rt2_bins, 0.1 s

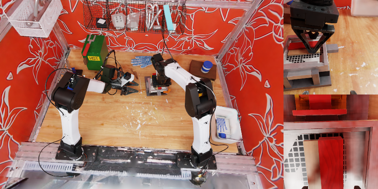R 417 -112 64, 20 -1 -98, 14 -99 3, 48. L 372 28 91, 4 -97 -26, -100 -4 0, 43. Camera -118 -13 857, 50 1 -86, 6 -100 2

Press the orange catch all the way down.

0 122 124 130 127 136 129 157 128 128 128 128 128 128 134
